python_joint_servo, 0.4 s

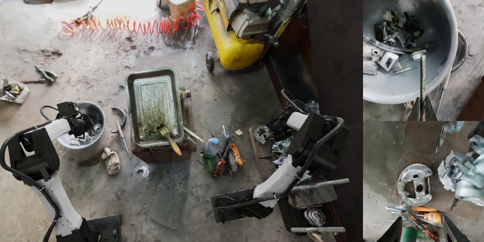R joints -40 126 64 -20 8 36, 278 -548 238, 3 -18 -98, -97 -24 1, 52. L joints 8 146 89 -16 3 -15, 485 353 187, 28 0 -96, 37 -92 11, 6. Camera 109 -66 1156, 31 -6 -95, -18 -98 0
right.servo_j([-0.702, 2.196, 1.117, -0.354, 0.133, 0.626])
right.gripper.move(0.052)
left.servo_j([0.141, 2.556, 1.546, -0.280, 0.049, -0.259])
left.gripper.move(0.006)

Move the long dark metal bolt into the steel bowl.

right.gripper.move(0.051)
left.servo_j([0.218, 2.772, 1.763, -0.269, 0.095, -0.229])
left.gripper.move(0.000)
